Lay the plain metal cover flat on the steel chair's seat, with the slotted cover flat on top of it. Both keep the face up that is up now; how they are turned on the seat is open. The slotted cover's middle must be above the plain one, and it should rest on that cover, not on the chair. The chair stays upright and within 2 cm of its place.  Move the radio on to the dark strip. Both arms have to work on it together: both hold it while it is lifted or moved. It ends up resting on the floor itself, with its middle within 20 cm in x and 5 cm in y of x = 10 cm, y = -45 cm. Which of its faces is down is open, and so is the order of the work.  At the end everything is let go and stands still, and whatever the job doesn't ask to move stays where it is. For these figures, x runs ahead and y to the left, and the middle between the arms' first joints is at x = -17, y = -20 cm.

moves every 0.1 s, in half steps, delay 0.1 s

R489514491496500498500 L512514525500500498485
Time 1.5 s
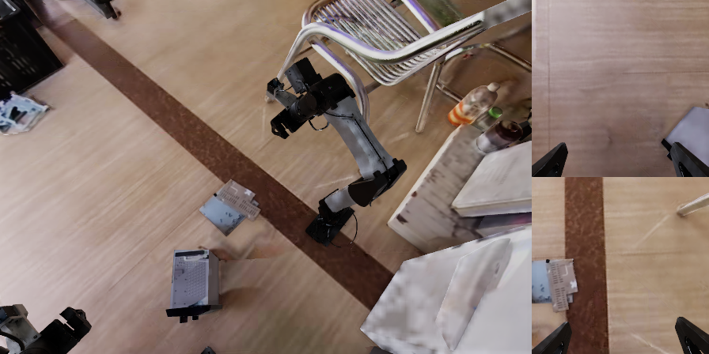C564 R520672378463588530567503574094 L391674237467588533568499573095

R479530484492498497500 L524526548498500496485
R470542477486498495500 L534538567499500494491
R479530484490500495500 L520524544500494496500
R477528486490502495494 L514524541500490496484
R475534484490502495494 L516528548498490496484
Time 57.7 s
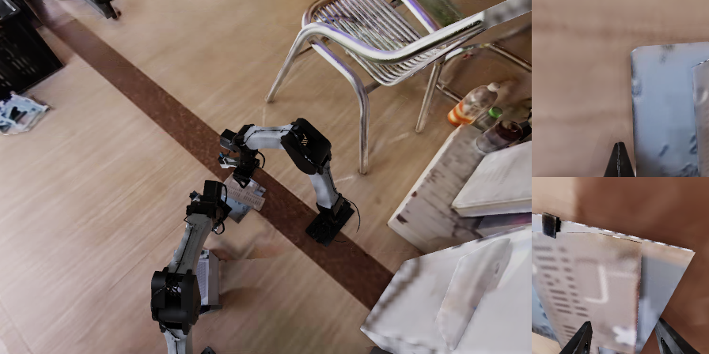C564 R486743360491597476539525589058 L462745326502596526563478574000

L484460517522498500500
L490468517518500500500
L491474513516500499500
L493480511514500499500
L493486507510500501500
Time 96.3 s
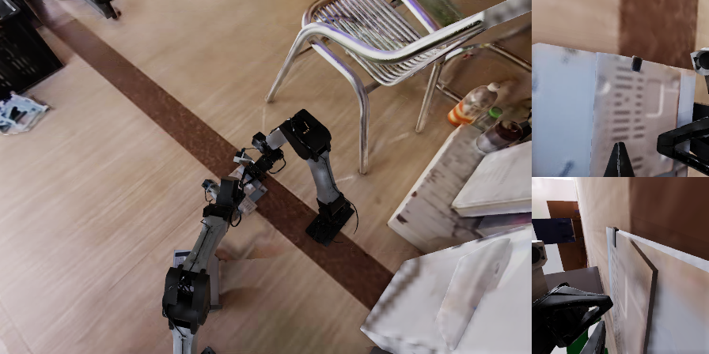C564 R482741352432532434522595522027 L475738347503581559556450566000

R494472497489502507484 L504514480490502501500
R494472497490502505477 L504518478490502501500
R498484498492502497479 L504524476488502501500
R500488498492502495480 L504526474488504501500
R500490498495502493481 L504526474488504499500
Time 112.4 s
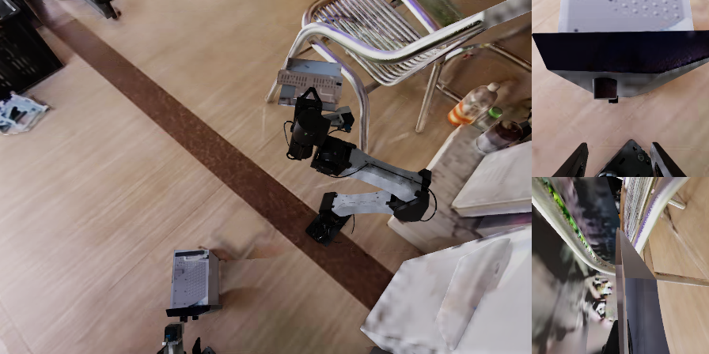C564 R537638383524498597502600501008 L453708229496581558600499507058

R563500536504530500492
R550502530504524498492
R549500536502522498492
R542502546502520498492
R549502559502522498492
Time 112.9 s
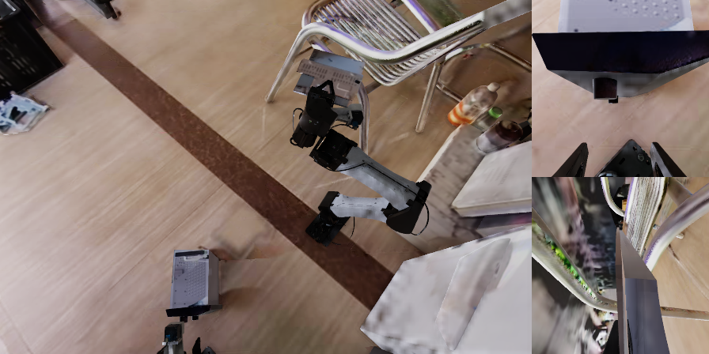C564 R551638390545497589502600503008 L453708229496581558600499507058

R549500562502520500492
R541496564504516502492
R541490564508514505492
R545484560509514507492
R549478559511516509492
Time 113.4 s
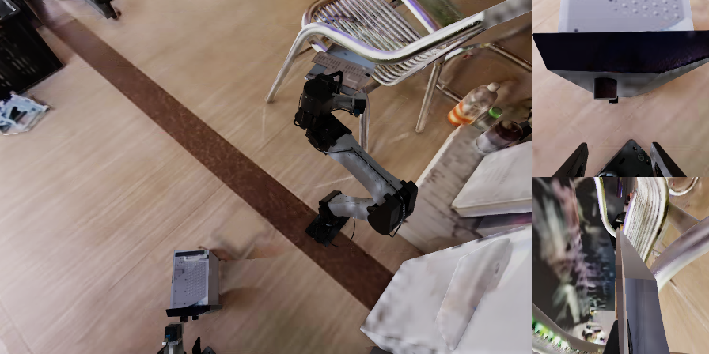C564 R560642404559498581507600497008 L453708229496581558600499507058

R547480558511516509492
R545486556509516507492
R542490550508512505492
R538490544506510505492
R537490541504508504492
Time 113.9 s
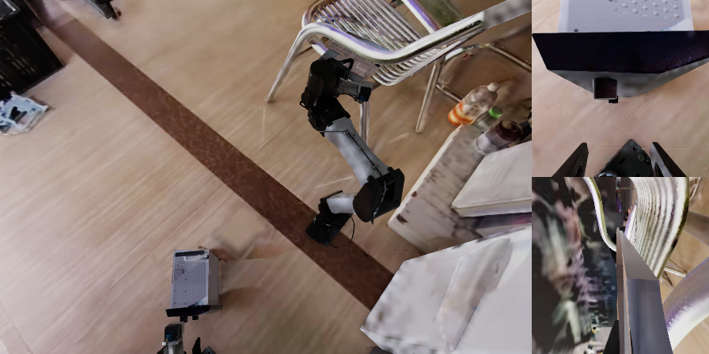C564 R569642414567498574504600499008 L453708229496581558600499507058

R533490539504508502492
R524492528
R522494522502504502492
R521494518
R522494520500504502492
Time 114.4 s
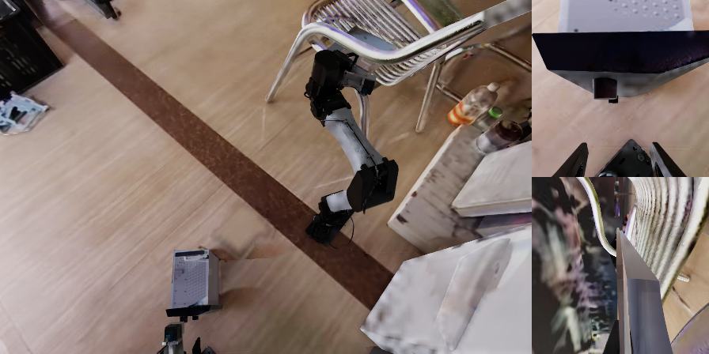C564 R573642421570499572502600499008 L453708229496581558600499507058

R521496518
R515496511
R513502507500504502492
R512506505498504504492
R512512505496504504492
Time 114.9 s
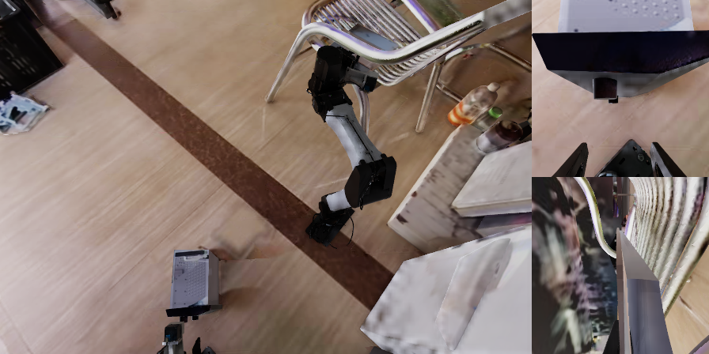C564 R575642423570500571500600500008 L453708229496581558600499507058

R512516503494504503492
R512516503494504503492
R510516503494504501492
R510518503494504501492
R510518505494504501492
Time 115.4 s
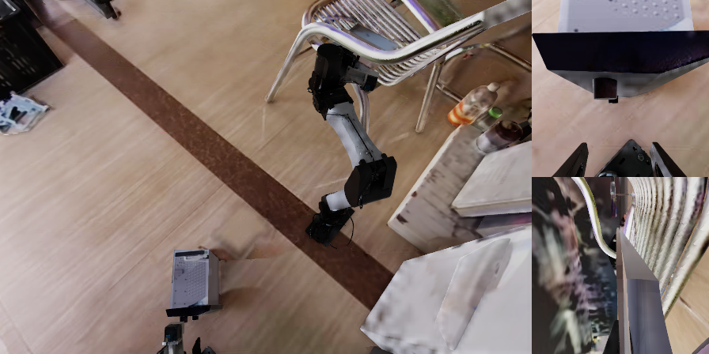C564 R575641423570502571499600499008 L453708229496581558600499507058

R510518505494504501492
R510518505494504501492
R508520505494504499492
R508520503494502499492
R506520503494502499492
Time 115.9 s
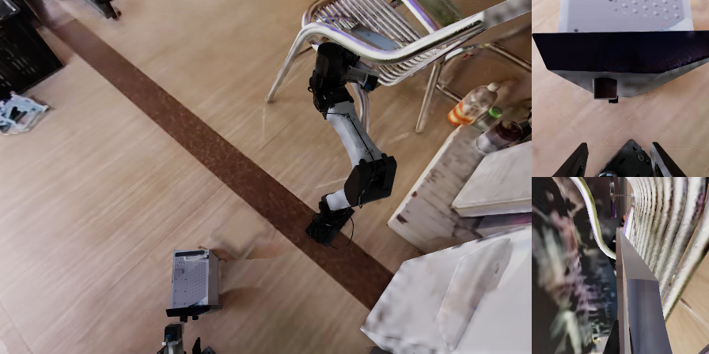C564 R576641423571502571498600499008 L453708229496581558600499507058

R504520502494502499492
R502518502
R500516502
R500516502
R500516502
R500516502
R500516502
R500514502
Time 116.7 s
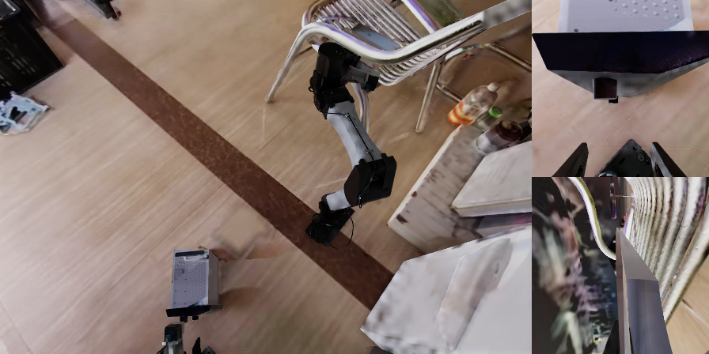C564 R576641424571502571498600500008 L453708229496581558600499507058

R500514502
R500514502
R500512500
R500512500
R500512500
R500512500
R500510500
R500510500
R500510500
R500510500
R500510500
R500510500
R500510500496500500514
R500510500496500500508
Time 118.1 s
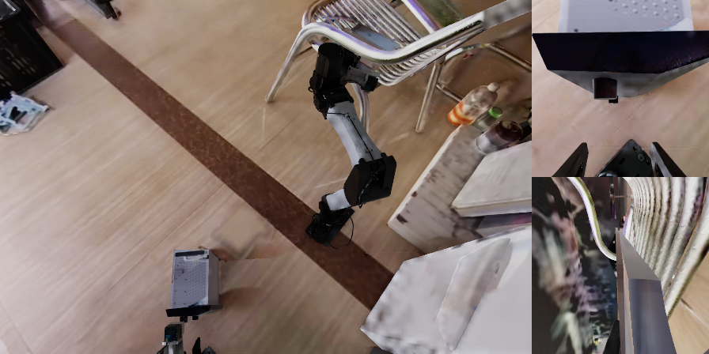C564 R576642424571502570497600499009 L453708229496581558600499507058

R500506500496500498505
R500496500496498496500
R500498500493498493500
R500500500493498493500
R500500500493498493500
R500500500493498493513
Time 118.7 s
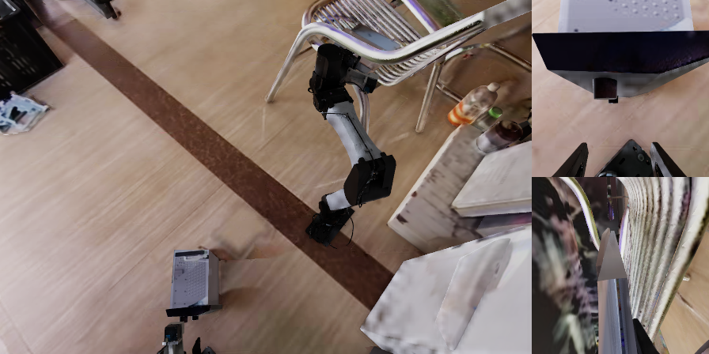C564 R576643424571503570495600501017 L453708229496581558600499507058

R500500500493498493513
R500496500495498493508
R498502502491498493500
R498502502491498493500
R498502502491498493500
R498502502491498491500
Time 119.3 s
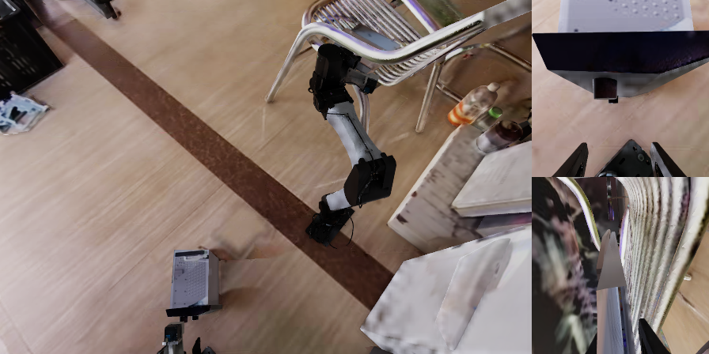C564 R576643424572502570494600502028 L453708229496581558600499507058

R498502502489498491500
R498502502489498491500
R498502502489498491500
R496502500489498491507
R496504500489498491507
R489506493489498491505
R481510486487498491500
R470510475487498491500
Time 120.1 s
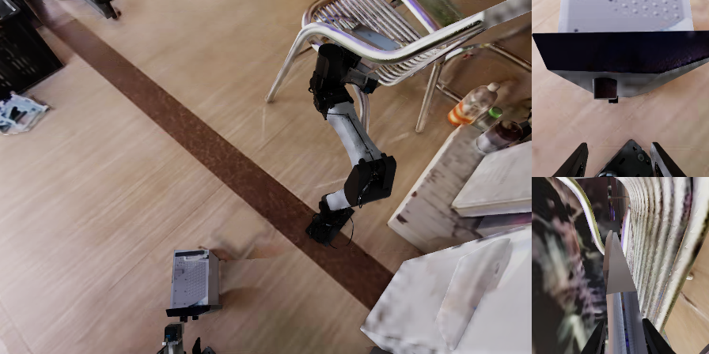C564 R576642423572502570494600504034 L453708229496581558600499507058

R463508467487500491500
R455506462489498491500
R455502460491498491500
R466496471493498493500
R470492473496498496500
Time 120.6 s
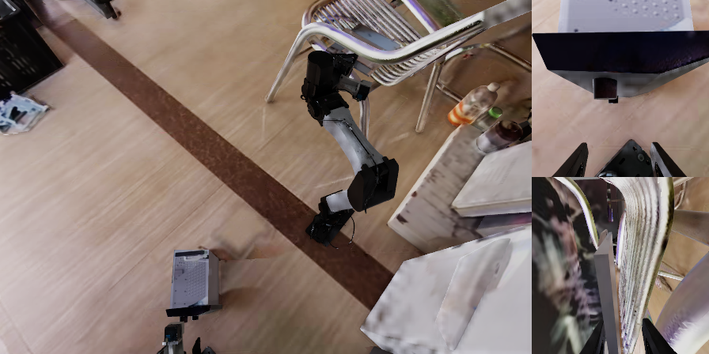C564 R570645417573503568496600499035 L453708229496581558600499507058

R472490473
R470488473498494496500
R472486475500494498500
R478480478
R480474478506496501500
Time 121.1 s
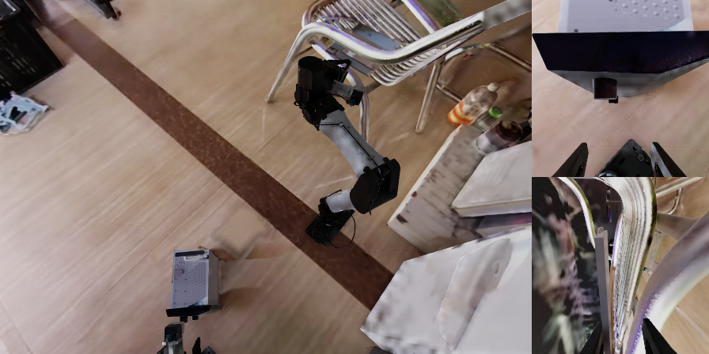C564 R566647414573505568499600494035 L453708229496581558600499507058

R484468479510496503500
R484458477515498507500
R486452475519498510500
R490448477521500510500
R496444480523500512500
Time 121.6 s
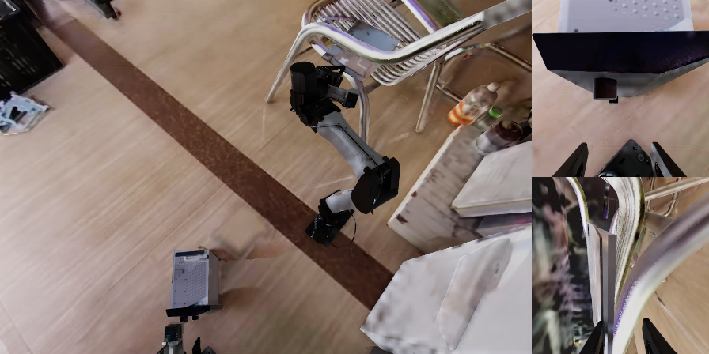C564 R563651412572507569504599487035 L453708229496581558600499507058

R500444482523500512500
R499444484523500512500
R499442486523498512500
R499442486523498512500
R501442486523498512500
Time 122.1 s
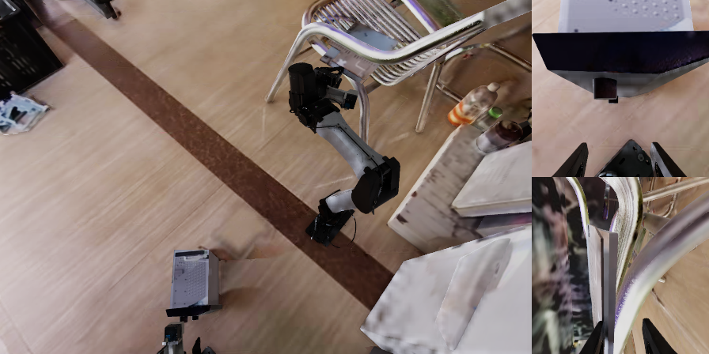C564 R562651411572506569503599488035 L453708229496581558600499507058

R503448488521500510500
R503462492515500507500
R500482500510500505500
R498492502506500503500
R498494502
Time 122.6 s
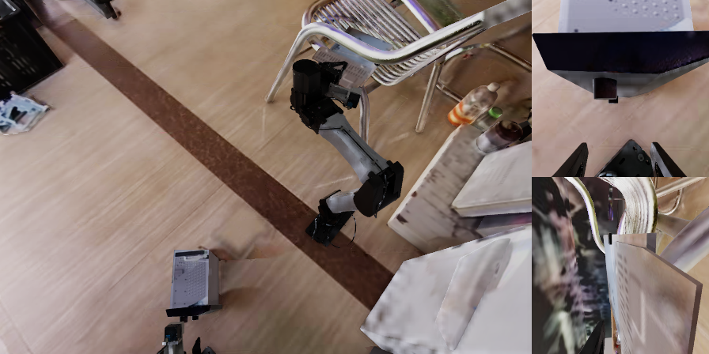C564 R562644409572503570500600496035 L453708229496581558600499507058

hold
hold
hold
hold
hold
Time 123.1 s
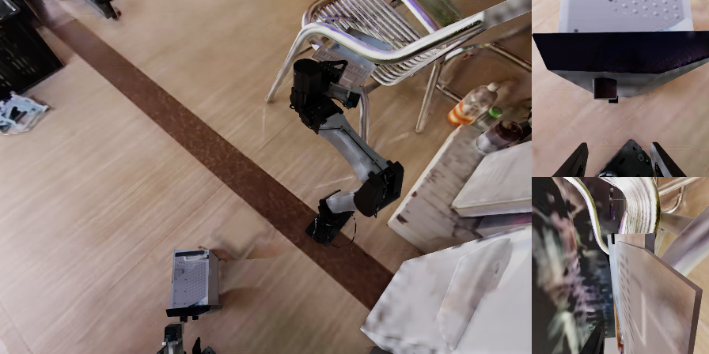C564 R562643409572503570499600498035 L453708229496581558600499507058

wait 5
R500500502500500500495
R500500502500500500495
R500496502500500498491
R500494502500500498493
R500492502500500498490
R500492502500500498493
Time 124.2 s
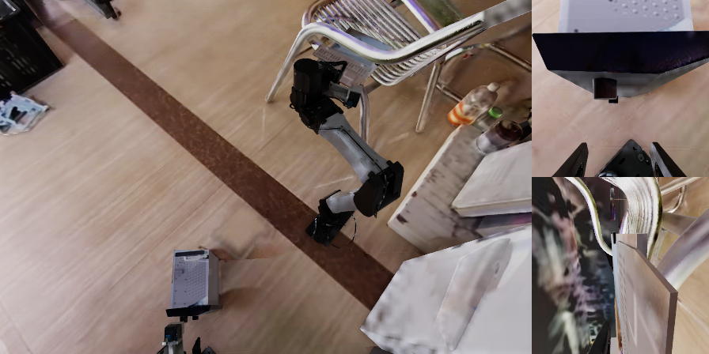C564 R562643410572502570499600498022 L453708229496581558600499507058

R500492500502500498490
R500490500502500498493
R500492500502500498492
R500496500500500498495
R500498500500500498489
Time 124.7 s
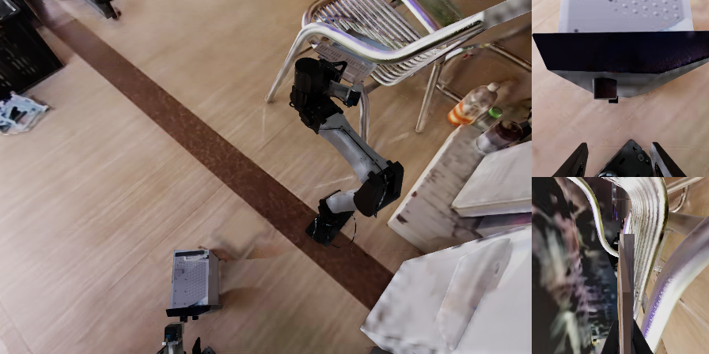C564 R562641410572501569500600499009 L453708229496581558600499507058

R500498500500500498491
R500500500500500500492
R500500502502498500492
hold
hold
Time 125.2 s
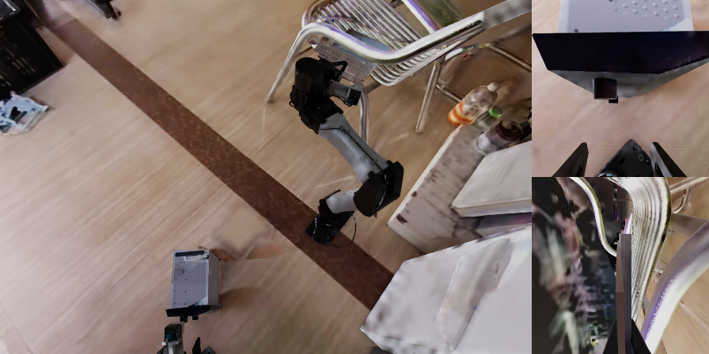C564 R562641410572500569501600499008 L453708229496581558600499507058

hold
hold
hold
R511498511
R522496522
R529494533502498498492
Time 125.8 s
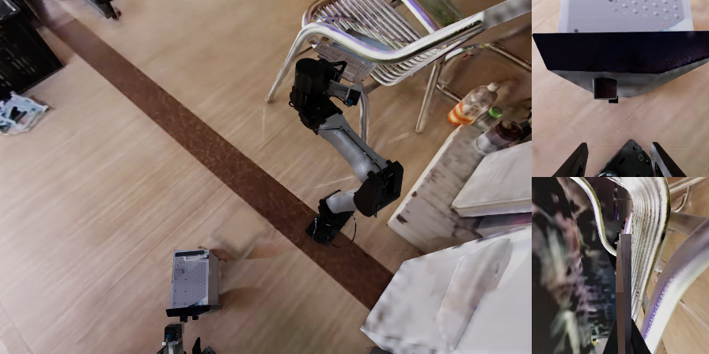C564 R563641410572500570501600499008 L453708229496581558600499507058

R533494539
R526496544
R522498546502496500492
R522496546
R522494544
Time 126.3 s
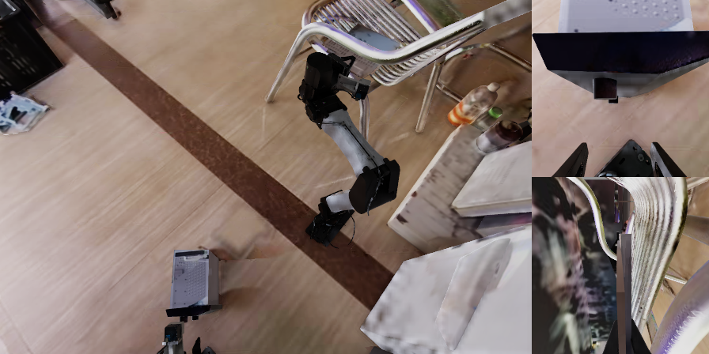C564 R570641416573499568501600499008 L453708229496581558600499507058

R517492536500498500492
R513494529
R510494527
R512494525
R512496523
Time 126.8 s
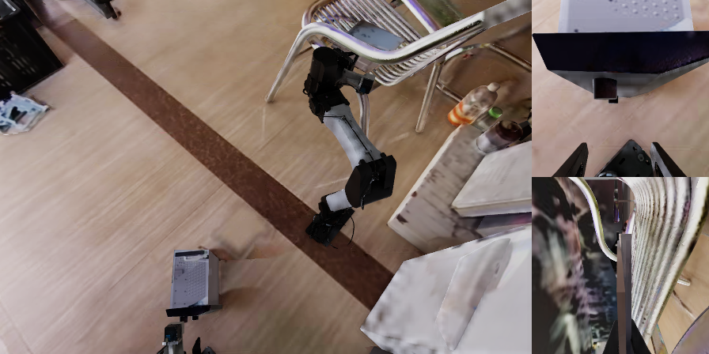C564 R574642422573499568501600500008 L453708229496581558600499507058

R508496519
R505500514498498502492
R503504512
R503508512
R503512512496500504492
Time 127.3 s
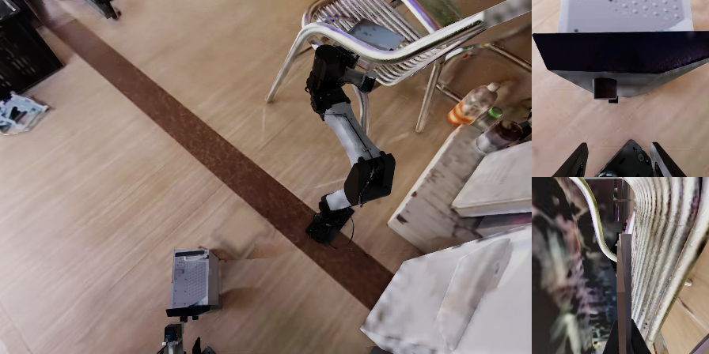C564 R575642423573499568501600500008 L453708229496581558600499507058

R503512510
R503512510
R503512510
R503512510
R503512510
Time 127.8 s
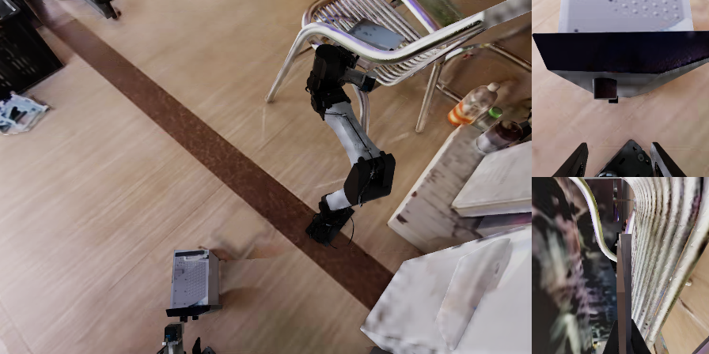C564 R575642423573500568500600500008 L453708229496581558600499507058

R501512510
R499514508
R499514506
R498514504
R498514504494498497492
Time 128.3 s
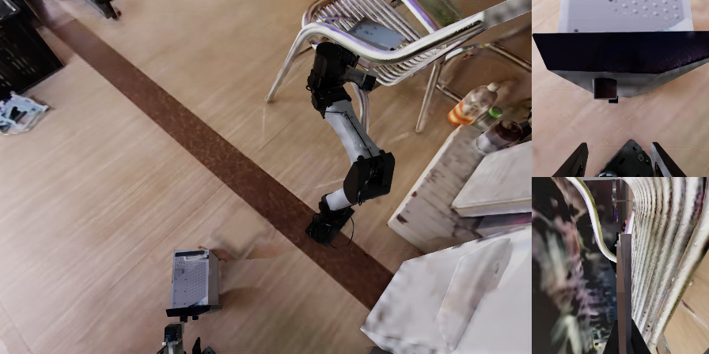C564 R576641424573501568499600501008 L453708229496581558600499507058

R498514504
R498512504
R498512504
R498512504
R498512504
R498510504
R498510504
R498510502
R498510502
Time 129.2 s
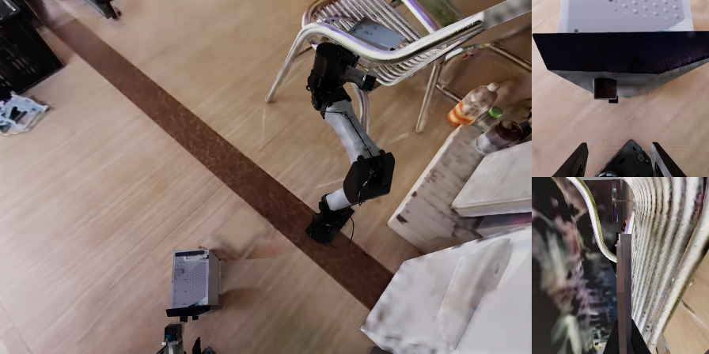C564 R576642424573500568499600500008 L453708229496581558600499507058

R498508502
R498508502
R498506502
R498506502
R498506502
R498506502
R498506502
R498506502
R498504502
R498504502
R498504502
R498504502
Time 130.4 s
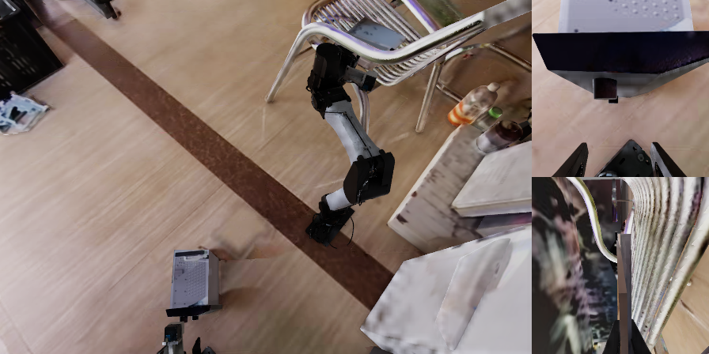C564 R576642424573501568499600500008 L453708229496581558600499507058

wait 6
R500504502498500500514
R500504502498500500508
R500502500498500500506
R502494498
R504494498
R504496498
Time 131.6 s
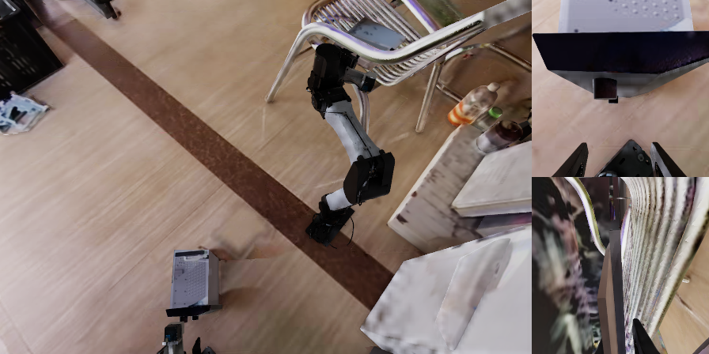C564 R575643425572502569497600500017 L453708229496581558600499507058

R502494498
R502494498498502496518
R502494498498504496518
R504498498496504496512
R504506500493506493500
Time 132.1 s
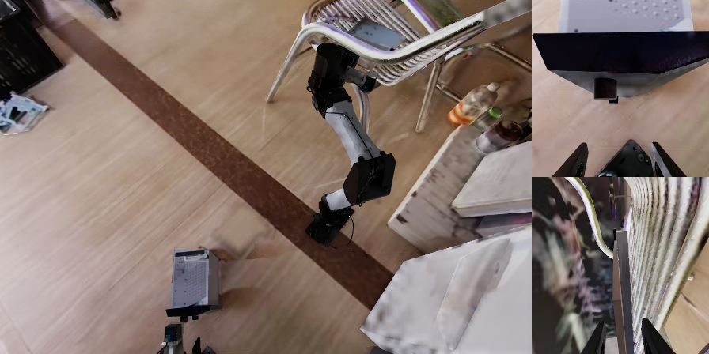C564 R575642424571501570496600503034 L453708229496581558600499507058

R504506500491506493500
R504506500491506493500
R504506500491506491500
R506506501491506491500
R506506501491506491500
